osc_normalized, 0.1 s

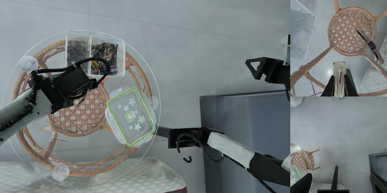R 274 -445 413, 47 0 -88, 0 -100 0, 94. L 182 120 114, 8 -25 -96, -96 -28 -1, 16. Camera 142 202 898, 3 -44 -90, 1 -90 44

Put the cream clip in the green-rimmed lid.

[0.000, 0.000, 0.000, 0.000, 0.000, 0.000, -1.00, -0.024, -0.018, 0.103, 0.015, 0.002, 0.010, 1.00]
